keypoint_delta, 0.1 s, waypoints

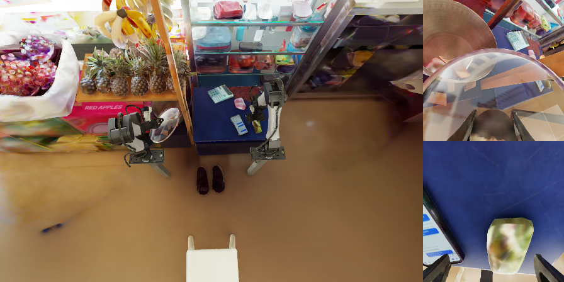R 316 1383 641, 1 100 -5, 98 0 21, 90. L -335 1215 572, 55 57 61, 79 -59 -16, 40. Camera 1498, 0 94 33, 100 0 0

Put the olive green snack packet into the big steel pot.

R518490507503500508494500507 L500499501470524505533477492
